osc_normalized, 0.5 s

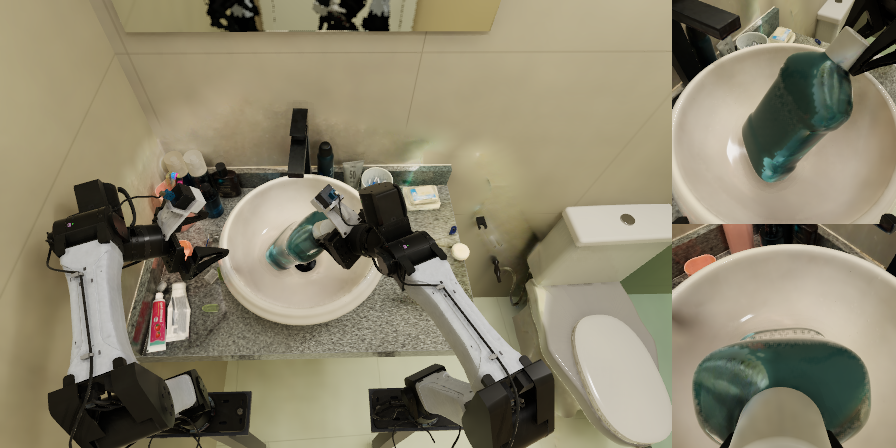R 289 -40 236, 49 61 -62, 77 -64 -2, 42. L 262 174 289, 43 -75 -50, -86 -50 1, 95. Camera -144 -37 940, 55 -2 -84, -2 -100 1

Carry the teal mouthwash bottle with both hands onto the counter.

[0.081, 0.159, 0.004, -0.097, 0.097, -0.521, 0.21, 0.261, -0.155, -0.090, -0.164, -0.051, -0.358, -1.00]
